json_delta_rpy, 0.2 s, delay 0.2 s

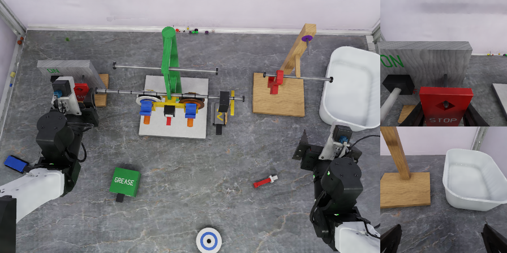R 374 -327 98, 90 -21 -38, -19 -98 8, 92. L 473 295 117, 96 3 -27, 3 -100 1, 45. Camera 142 2 817, 33 1 -94, 3 -100 0

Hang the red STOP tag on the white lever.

{"left": {"position": {"x": -33.5, "y": 8.9, "z": 9.6}, "rotation": {"roll": 0.1, "pitch": 1.8, "yaw": -1.7}, "grip": 0.37}}
